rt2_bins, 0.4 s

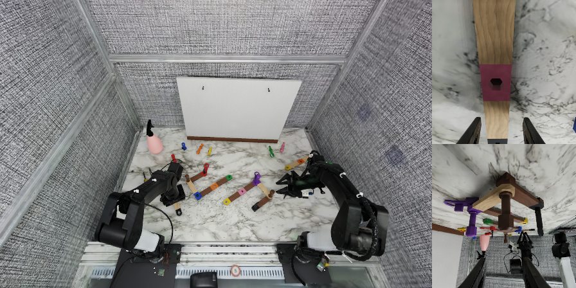R 244 -232 125, 14 69 -71, -98 20 0, 40. L 221 253 25, 3 -1 -100, 41 -91 3, 45. Camera -124 59 886, 64 0 -77, 0 -100 0

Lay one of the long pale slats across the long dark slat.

0 128 128 128 128 128 128 145 128 128 127 128 129 128 134
